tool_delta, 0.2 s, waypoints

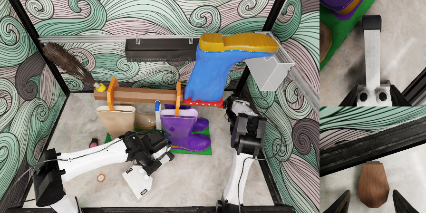R 431 860 526, 48 87 -14, -30 2 -95, 66. L -42 764 315, 20 97 16, 61 1 -80, 48. Camera 888, -1 77 64, 100 1 0

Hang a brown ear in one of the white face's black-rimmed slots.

R501502512499500498492 L500500500500500500501
